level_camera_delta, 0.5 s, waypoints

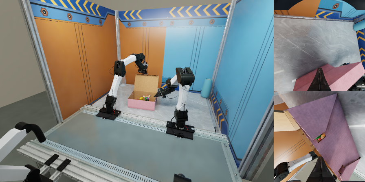R 178 527 1096, -79 56 27, 31 73 -60, 0. L 104 372 1345, 54 81 24, 78 -38 -50, 0. Camera 634, 0 39 92, 100 0 0

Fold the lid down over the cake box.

R507528490488503493500 L502506500498501500500
